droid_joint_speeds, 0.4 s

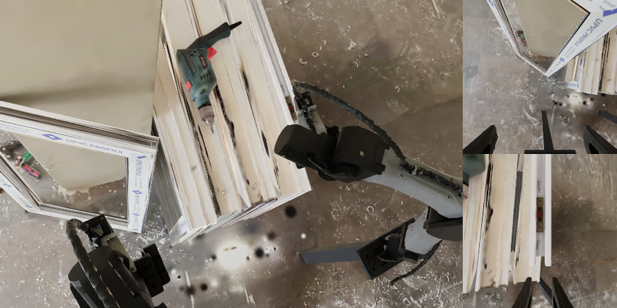R joints 44 113 116 -87 36 44, 350 -114 839, 47 -37 -80, -14 -93 34, 22. L joints 12 77 99 -85 5 11, 271 353 924, 47 0 -88, 0 -100 0, 88. Camera 242 326 1622, 16 -31 -94, -44 -87 22

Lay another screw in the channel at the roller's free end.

[0.06, -0.05, -0.05, -0.02, 0.03, 0.05, 0.77, 0.00, 0.00, 0.00, 0.00, 0.00, 0.00, 0.06]
